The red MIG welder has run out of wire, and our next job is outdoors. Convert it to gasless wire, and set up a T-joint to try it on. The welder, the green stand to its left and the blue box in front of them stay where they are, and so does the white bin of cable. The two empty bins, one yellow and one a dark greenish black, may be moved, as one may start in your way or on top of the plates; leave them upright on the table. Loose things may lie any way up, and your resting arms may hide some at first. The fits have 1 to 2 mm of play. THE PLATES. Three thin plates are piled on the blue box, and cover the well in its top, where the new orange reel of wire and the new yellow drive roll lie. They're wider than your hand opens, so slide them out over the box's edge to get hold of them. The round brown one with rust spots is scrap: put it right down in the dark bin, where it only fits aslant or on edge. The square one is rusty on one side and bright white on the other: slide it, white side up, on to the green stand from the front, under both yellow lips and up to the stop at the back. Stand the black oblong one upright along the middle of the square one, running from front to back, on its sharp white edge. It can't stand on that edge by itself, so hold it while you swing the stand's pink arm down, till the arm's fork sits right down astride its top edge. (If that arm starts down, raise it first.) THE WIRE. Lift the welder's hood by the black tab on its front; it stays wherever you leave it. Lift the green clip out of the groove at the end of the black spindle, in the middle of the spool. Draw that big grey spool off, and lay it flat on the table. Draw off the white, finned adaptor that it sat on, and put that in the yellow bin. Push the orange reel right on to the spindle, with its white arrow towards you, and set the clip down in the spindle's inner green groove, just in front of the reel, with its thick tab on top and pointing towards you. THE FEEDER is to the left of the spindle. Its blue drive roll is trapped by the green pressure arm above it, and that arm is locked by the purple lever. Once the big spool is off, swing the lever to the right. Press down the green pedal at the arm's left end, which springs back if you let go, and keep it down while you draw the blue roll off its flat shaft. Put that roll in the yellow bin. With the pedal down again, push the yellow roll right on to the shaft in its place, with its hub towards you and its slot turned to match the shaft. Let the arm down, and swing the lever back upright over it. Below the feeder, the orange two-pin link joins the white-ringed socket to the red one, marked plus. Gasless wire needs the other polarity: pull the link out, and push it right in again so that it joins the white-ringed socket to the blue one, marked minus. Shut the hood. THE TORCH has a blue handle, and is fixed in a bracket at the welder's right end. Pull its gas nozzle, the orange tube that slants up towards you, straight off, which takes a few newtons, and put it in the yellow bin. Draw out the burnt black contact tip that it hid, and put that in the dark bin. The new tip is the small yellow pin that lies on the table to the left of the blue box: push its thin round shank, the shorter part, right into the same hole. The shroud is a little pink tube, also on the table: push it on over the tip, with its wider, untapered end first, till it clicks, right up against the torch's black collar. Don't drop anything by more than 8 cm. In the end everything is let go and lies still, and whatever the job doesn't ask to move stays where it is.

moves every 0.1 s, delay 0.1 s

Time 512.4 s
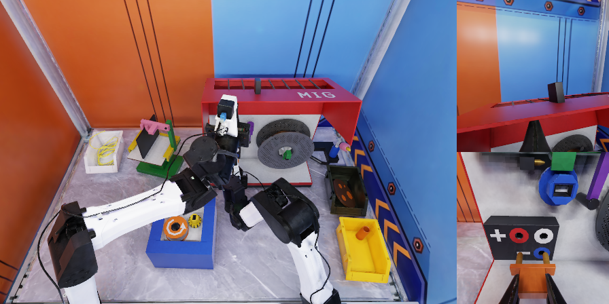C550 R501697398497513599600498503027 L502609375522474594597500477000

R497484497503501503490
R497486498502501503490
R499491499
R500497500
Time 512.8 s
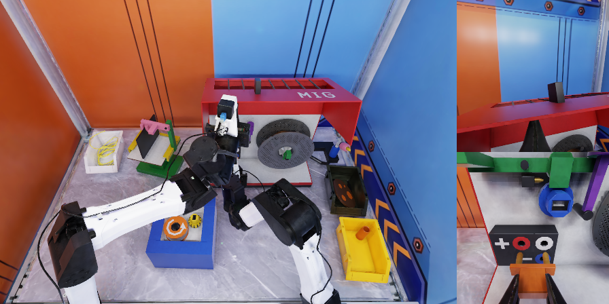C550 R500693397498510599600500502027 L502609375522474594597500477000

hold
R500502500
hold
hold
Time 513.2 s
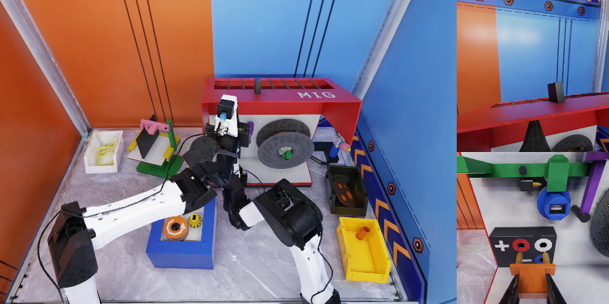C550 R500692397498510599600501502027 L502609375522474594597500477000

hold
hold
R500501500501499494490 L499506489
R500501500501499489490 L497513479
R500502501502499482490 L491515470501501499500
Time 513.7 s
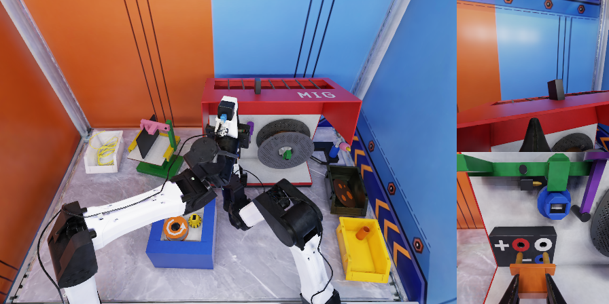C550 R500692397498510599600499502027 L502612375523475594597502477000

R501503501502499476490 L484503461503501496500
R501504500503499474490 L470483458506501492500
R502505500503499473490 L460472459507501490500
R501507500502500478490 L462469469507500490500
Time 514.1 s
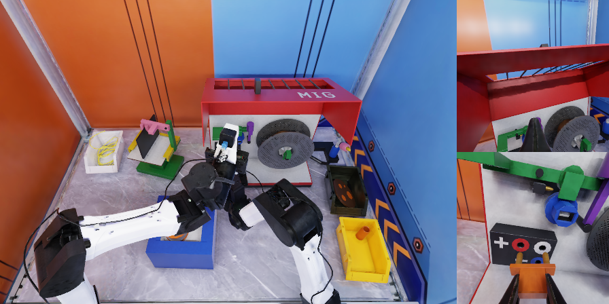C550 R500691397499509600598480503027 L501623365529479593596507472000

R501510500501500479490 L459472476507501491500
R502512500501500479490 L458479482506502494500
R501512500501500480490 L458487485505504497500
R502511500501500480490 L456488491505504498500
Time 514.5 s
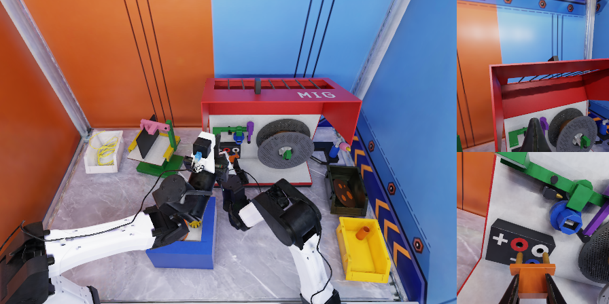C550 R500691397500507600592461503027 L490619358530475592595505470000

R502511500501500479490 L455492495505505498500
R501510500501500479490 L456500497504506500500
R502511499501500479490 L459508500501506502500
R502512499501500479490 L463511502500506502500
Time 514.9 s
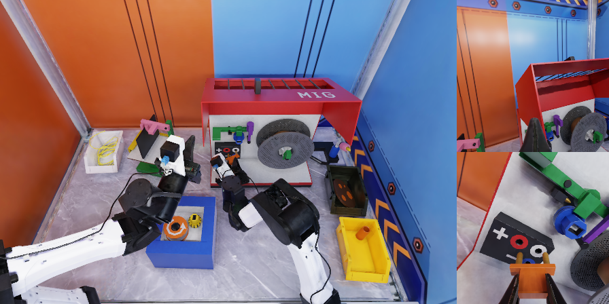C550 R501691397501506600585447502027 L476619357532472591595507469000

R502512499501500480490 L465513503499506503500
R501512499500500484490 L478510502499505502500
R502512499500501484490 L479512503497505502500
R502512499500501483490 L477513503497504501500
